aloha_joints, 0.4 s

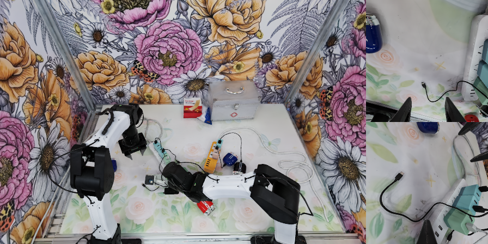R joints 64 111 64 6 12 -34, 254 134 75, 52 57 -63, 83 -14 55, 0. L joints -9 111 95 -80 3 -34, 335 246 115, -11 -3 -99, 43 -90 -2, 44. Camera -130 51 881, 65 -1 -76, -2 -100 0
[-0.151, 1.940, 1.660, -1.395, 0.048, -0.588, 0.47, 1.125, 1.930, 1.119, 0.104, 0.212, -0.595, 0.00]

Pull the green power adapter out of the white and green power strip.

[-0.308, 1.903, 1.726, -1.387, 0.010, -0.832, 0.47, 1.064, 1.868, 1.092, 0.069, 0.155, -0.831, 0.00]
